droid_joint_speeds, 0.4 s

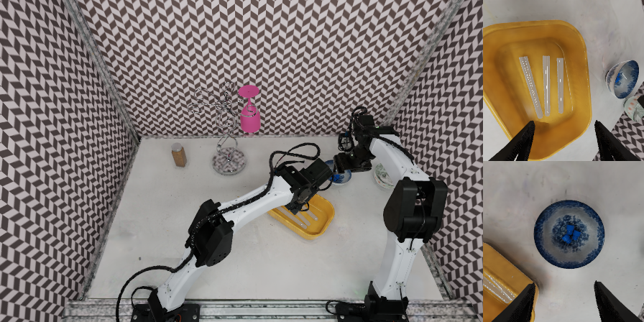R joints -1 118 106 -67 -4 -9, 446 -302 125, 20 6 -98, 14 -99 -3, 69. L joints -56 129 123 -58 -13 -95, 333 -119 130, 41 -22 -89, 57 -70 43, 70. Camera -111 68 878, 63 1 -78, 0 -100 -1

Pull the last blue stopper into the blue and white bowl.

[-0.01, 0.00, -0.01, 0.01, 0.00, -0.01, 0.26, 0.00, 0.00, 0.01, -0.01, 0.00, 0.00, 0.25]
